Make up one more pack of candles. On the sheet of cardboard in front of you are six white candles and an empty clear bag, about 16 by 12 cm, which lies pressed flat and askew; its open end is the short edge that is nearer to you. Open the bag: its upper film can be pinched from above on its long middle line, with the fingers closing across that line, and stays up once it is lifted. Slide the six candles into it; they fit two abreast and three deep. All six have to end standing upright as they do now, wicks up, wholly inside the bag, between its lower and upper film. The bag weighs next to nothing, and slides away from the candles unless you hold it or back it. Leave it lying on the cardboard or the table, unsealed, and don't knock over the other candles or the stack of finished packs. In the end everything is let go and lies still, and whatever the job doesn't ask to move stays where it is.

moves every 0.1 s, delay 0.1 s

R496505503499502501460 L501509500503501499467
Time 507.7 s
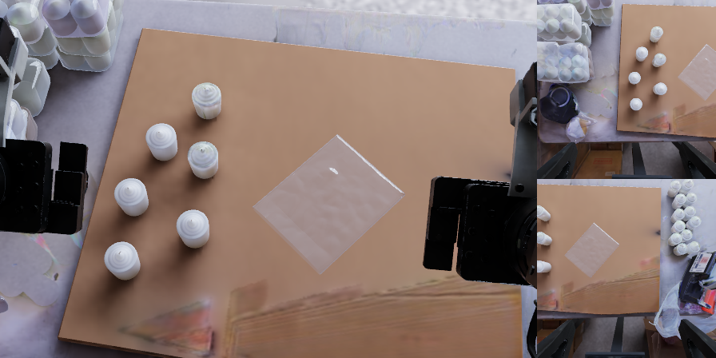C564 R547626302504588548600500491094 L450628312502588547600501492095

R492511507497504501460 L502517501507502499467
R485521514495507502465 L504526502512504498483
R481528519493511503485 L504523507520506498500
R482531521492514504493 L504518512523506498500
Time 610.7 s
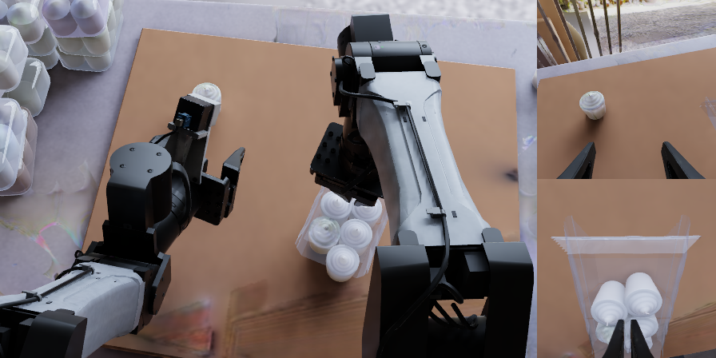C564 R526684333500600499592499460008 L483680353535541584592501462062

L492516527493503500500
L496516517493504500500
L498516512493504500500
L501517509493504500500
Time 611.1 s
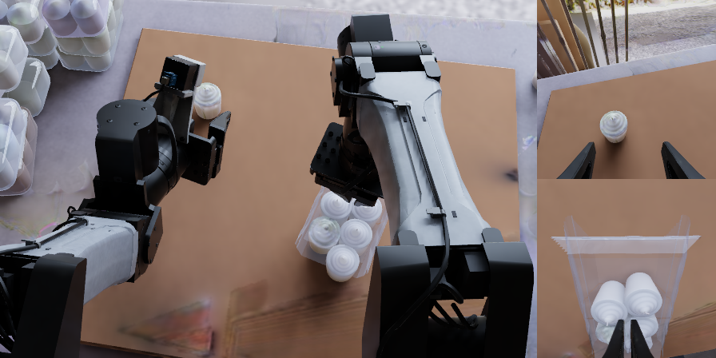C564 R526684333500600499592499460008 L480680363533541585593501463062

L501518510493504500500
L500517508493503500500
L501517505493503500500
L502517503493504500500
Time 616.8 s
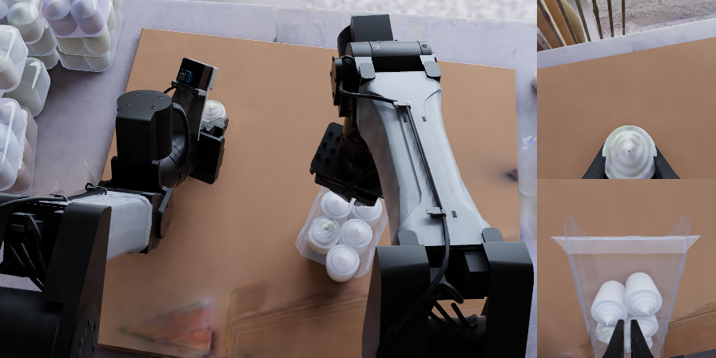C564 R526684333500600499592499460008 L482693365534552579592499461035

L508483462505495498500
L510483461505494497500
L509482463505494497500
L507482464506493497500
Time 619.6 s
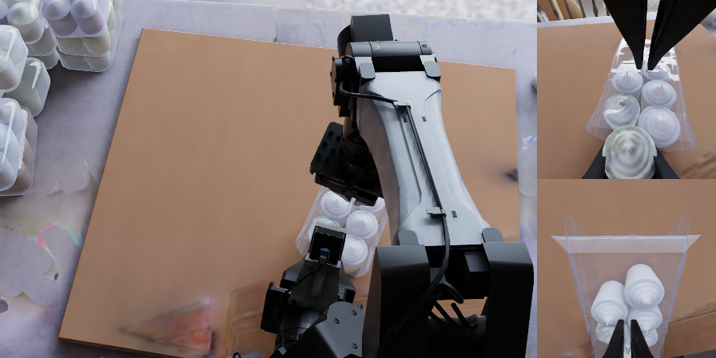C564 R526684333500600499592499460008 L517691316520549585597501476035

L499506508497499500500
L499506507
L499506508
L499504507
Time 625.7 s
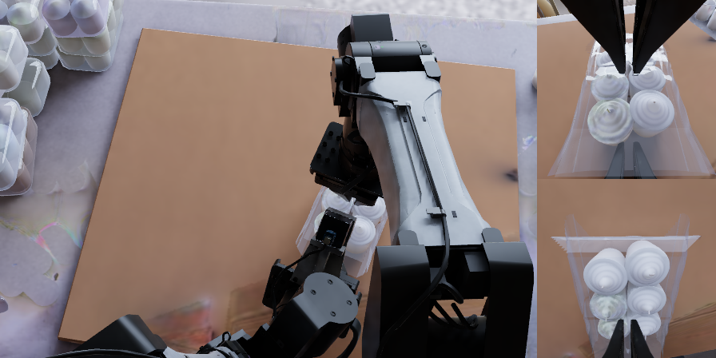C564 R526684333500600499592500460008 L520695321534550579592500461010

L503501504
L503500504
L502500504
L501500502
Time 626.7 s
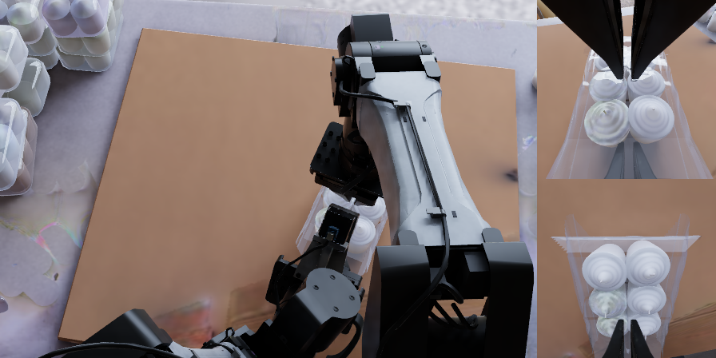C564 R526684333500600499592500460008 L521695321534550579592500461010

R500500500500500500519 L487494471
R500500500500500500514 L485482471501498499518
L481477473500497499518
R500493499503500499505 L476472476498497501540
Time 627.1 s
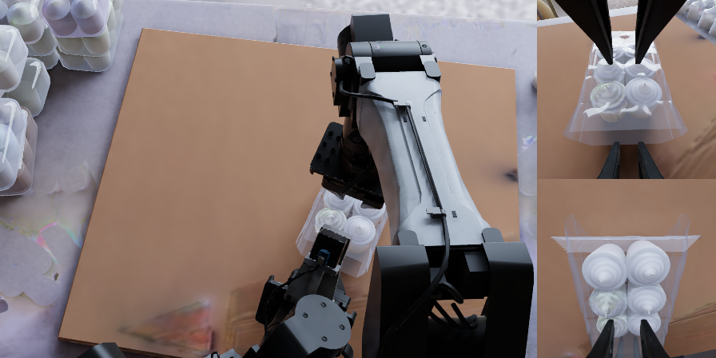C564 R526684333500600499592500460025 L518690313536548580591500459027

R499486498505499498505 L473472478496497503540
R500486498505499498500 L476486482494498505540
R503478494508498497540 L473490484491498507533
R506473491510496496540 L470489487488498509521
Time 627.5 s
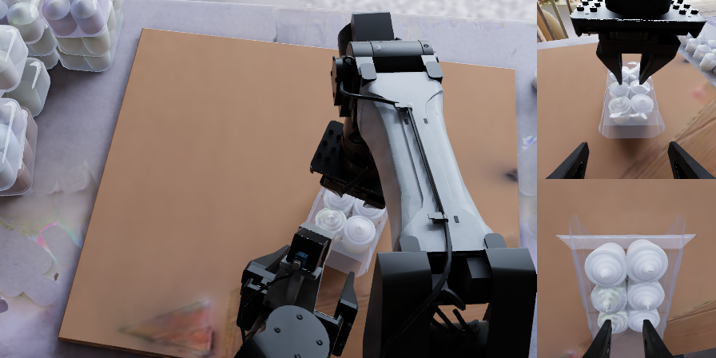C564 R526682332500600501592500461049 L513678310536546581592498460087

R512469485512493496540 L477489490490499507507
R515468485514491495526 L486495492493500504500
R517471486514490495516 L493513489493501505500
R514482493511492496500 L494517490493501505500
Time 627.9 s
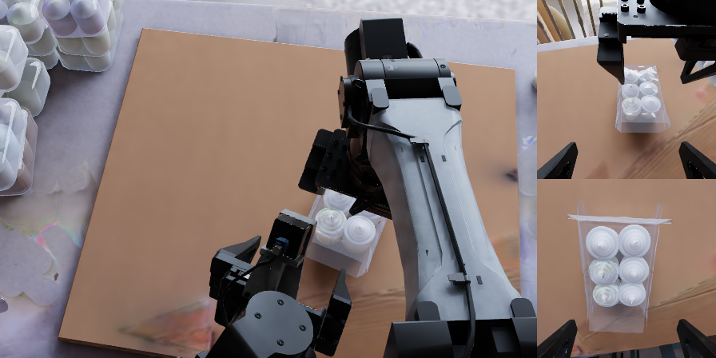C564 R527672325502599511594501467094 L508672309534550580592499461094

R513486496509493496500 L495512492495501504500
R511490497508494496500 L496510493496501503500
R511490496508494496500 L497507495497500502500
R511487496508495497500 L498503497
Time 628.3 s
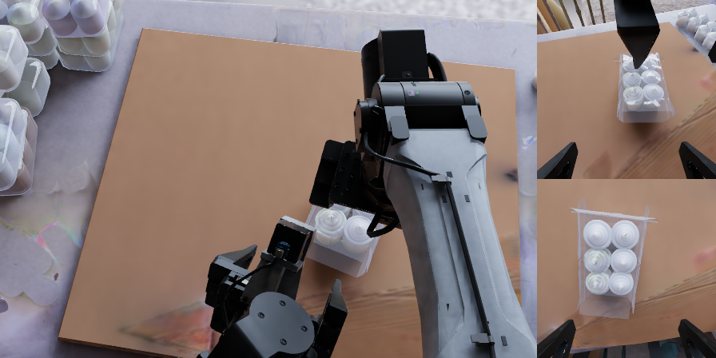C564 R530669322503599516596501473094 L507675308532554577592501461094

R510487498508496497500 L499501498
R509490499507496497500
R508492498506496497500
R508492498506496497500
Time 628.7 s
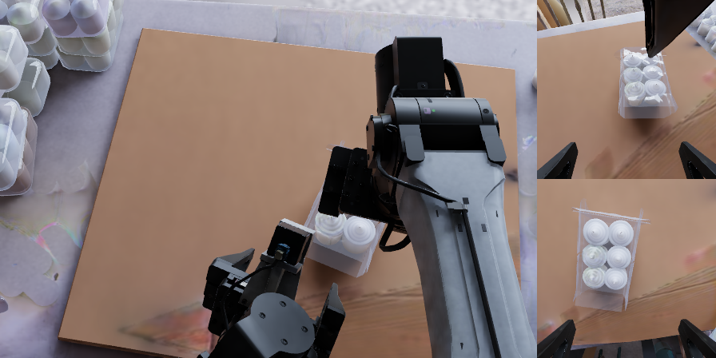C564 R532666321504598520597501476094 L507675308532555577592501461094

R508492499507497497500
R507493500506498497500
R505495502505499498500
R505497503504499498500
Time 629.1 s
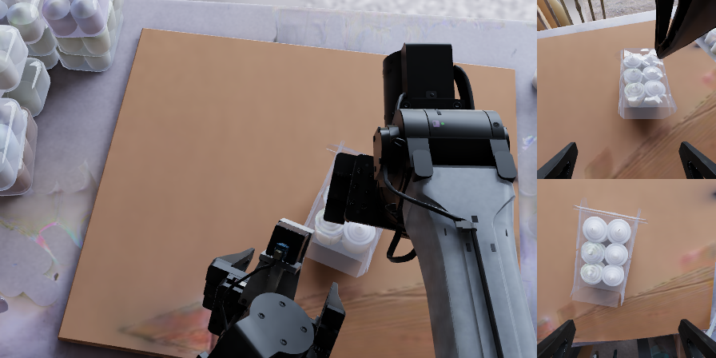C564 R533665320504597522598501479094 L507675308532555577592501461094

R505498504504499498500
R504498504504500498500
R504498504504500498500
R503497503504500499500
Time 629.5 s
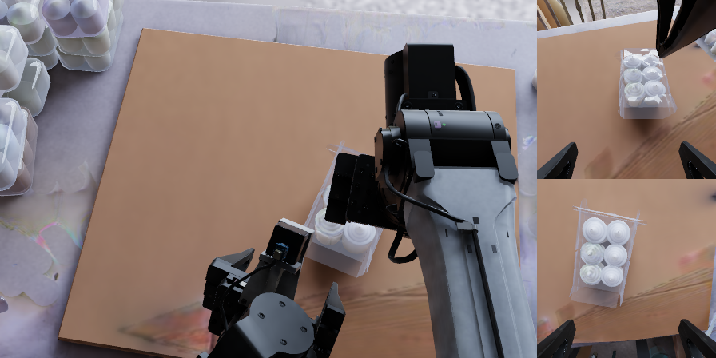C564 R533665320504597523598500479094 L507675308532555577592501461094

R503497502503500499500
R502498502
hold
hold
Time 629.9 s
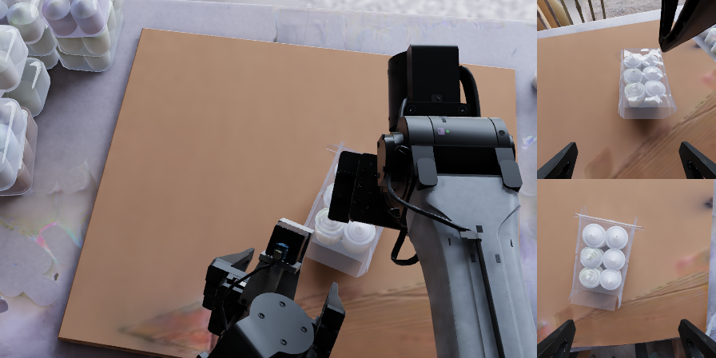C564 R534664321506596526598500479094 L507675308532555577592501461094

hold
hold
hold
hold
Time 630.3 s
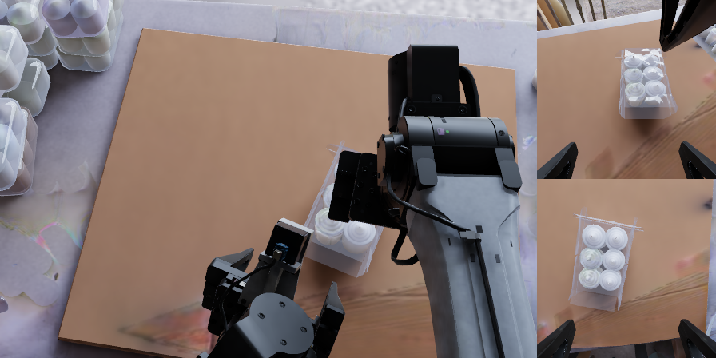C564 R534664321506596526598500479094 L507675308532555577592501462094

hold
hold
hold
hold
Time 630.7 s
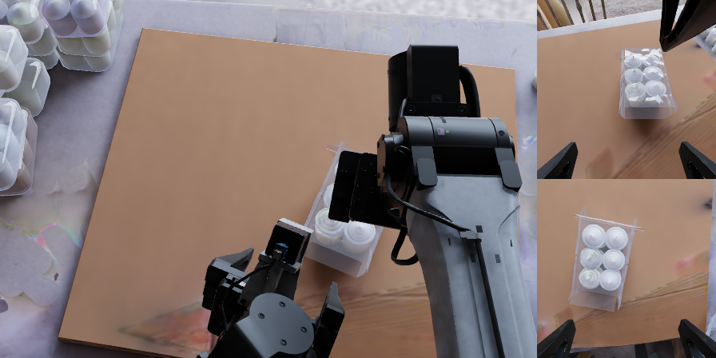C564 R534664321506596526598500479094 L507675308532555577592501462094

hold
hold
hold
hold
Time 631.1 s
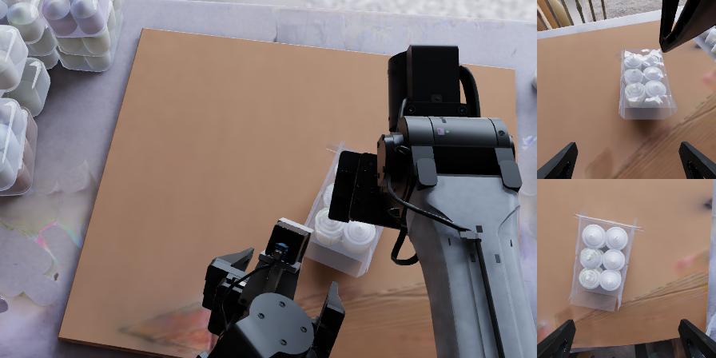C564 R534664321506596526598500479094 L507675308532555577592501462094

done
